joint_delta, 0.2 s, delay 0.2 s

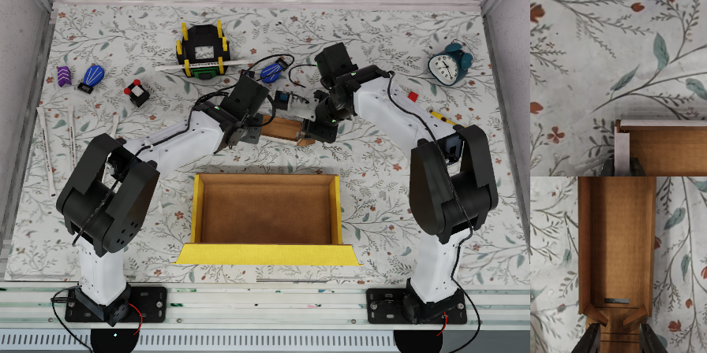R joints 22 119 87 -46 -19 -53, 381 -87 37, 6 37 -93, 98 -21 -2, 32. L joints -36 118 76 -23 -11 -21, 402 58 23, 47 -9 -88, -21 -98 -1, 9. Camera -6 11 867, 31 -1 -95, 1 -100 1

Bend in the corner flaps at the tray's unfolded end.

R476465529430455565501 L501504505488504500493
